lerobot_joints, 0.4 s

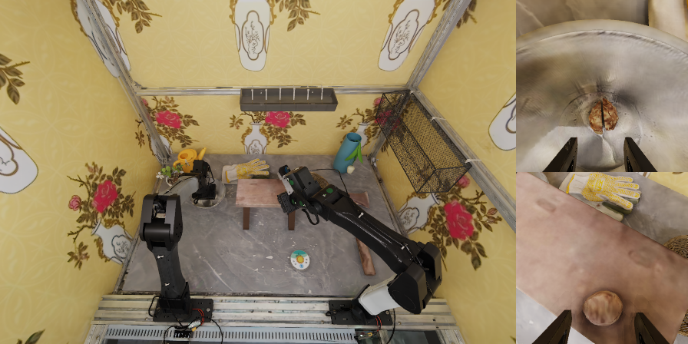R joints 39 89 81 -44 6 7, 335 -61 217, 55 30 -78, 49 -87 0, 54. L joints -3 118 84 -37 0 -3, 462 287 32, 33 -1 -94, 1 -100 1, 40. Camera -95 25 890, 63 3 -77, 1 -100 -2
{"right_j1.pos": 38.9, "right_j2.pos": 88.6, "right_j3.pos": 81.2, "right_j4.pos": -44.1, "right_j5.pos": 6.0, "right_j6.pos": 7.4, "right_grip.pos": 61, "left_j1.pos": -2.8, "left_j2.pos": 118.2, "left_j3.pos": 84.3, "left_j4.pos": -36.6, "left_j5.pos": -0.4, "left_j6.pos": -2.7, "left_grip.pos": 45}

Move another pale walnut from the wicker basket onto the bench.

{"right_j1.pos": 34.7, "right_j2.pos": 95.3, "right_j3.pos": 99.2, "right_j4.pos": -64.2, "right_j5.pos": 11.6, "right_j6.pos": 3.8, "right_grip.pos": 61, "left_j1.pos": -3.0, "left_j2.pos": 114.1, "left_j3.pos": 92.3, "left_j4.pos": -51.9, "left_j5.pos": -0.6, "left_j6.pos": -2.3, "left_grip.pos": 46}
